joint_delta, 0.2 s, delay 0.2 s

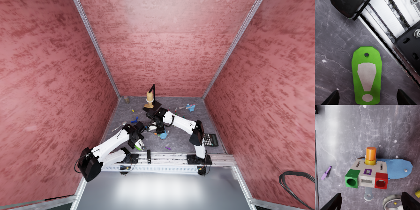R joints 60 117 112 -83 0 -44, 199 37 154, 2 2 -100, 97 25 2, 75. L joints -36 59 41 -71 5 95, 101 214 86, -5 -6 -100, -75 66 0, 73. Camera -130 52 873, 64 0 -77, 1 -100 1

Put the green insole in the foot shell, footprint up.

R499508508477501499501 L500500500500500500499
